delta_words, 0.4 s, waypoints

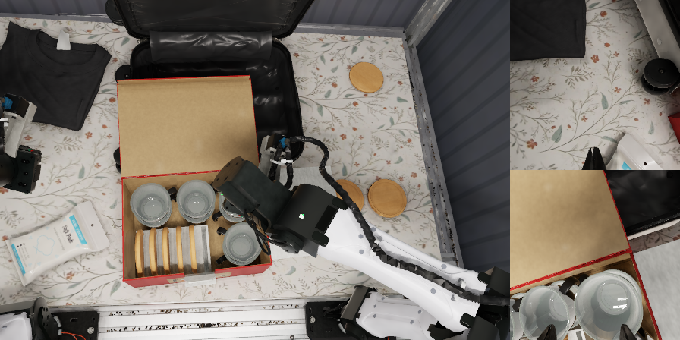R 66 708 237, -19 83 52, 93 32 -17, 45. L -311 704 278, 13 83 55, 98 -1 -22, 0. Camera 886, 11 93 36, 99 -12 0

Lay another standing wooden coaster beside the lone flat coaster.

R left 91 down 31 near 100 tipnear 8 ccw 19 tipright 19 open 1 L tipaway 0
